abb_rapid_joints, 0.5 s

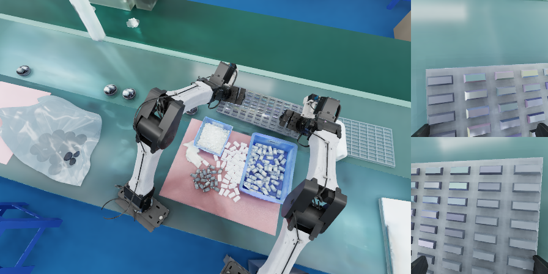R joints 12 146 131 -44 -17 0, 593 -60 60, 43 38 -82, 33 -91 -25, 95. L joints 1 126 92 -16 9 -16, 567 208 59, 64 -14 -76, 12 -95 28, 95. Camera 63 -7 798, 33 24 -91, 59 -81 0
T_ROB_R: MoveAbsJ [11.7,146.0,131.4,-44.0,-16.8,0.5], vmax, fine, tool0;
T_ROB_R: g_MoveTo 94.6;
T_ROB_L: MoveAbsJ [0.5,125.9,91.5,-15.5,8.5,-16.0], vmax, fine, tool0;
T_ROB_L: g_MoveTo 94.6;

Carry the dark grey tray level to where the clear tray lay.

T_ROB_R: MoveAbsJ [12.2,145.0,131.7,-45.1,-18.9,0.1], vmax, fine, tool0;
T_ROB_R: g_MoveTo 94.1;
T_ROB_L: MoveAbsJ [0.0,124.2,91.6,-17.0,9.9,-15.8], vmax, fine, tool0;
